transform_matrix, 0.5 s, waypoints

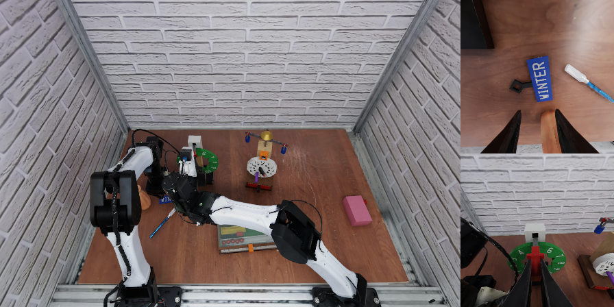R 388 183 229, 99 0 -13, 0 -100 0, 13. L 368 323 56, -1 1 -100, -100 -1 1, 50. Camera -108 50 896, 62 0 -79, 0 -100 0
right matrix: 0.135 -0.003 0.991 0.388 -0.003 -1.000 -0.003 0.183 0.991 -0.002 -0.135 0.229; gripper: 0.013
left matrix: 0.009 -1.000 -0.014 0.368 -1.000 -0.009 0.010 0.323 -0.010 0.014 -1.000 0.056; gripper: 0.050

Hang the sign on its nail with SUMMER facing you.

right matrix: 0.132 -0.005 0.991 0.390 -0.006 -1.000 -0.004 0.183 0.991 -0.006 -0.132 0.234; gripper: 0.000
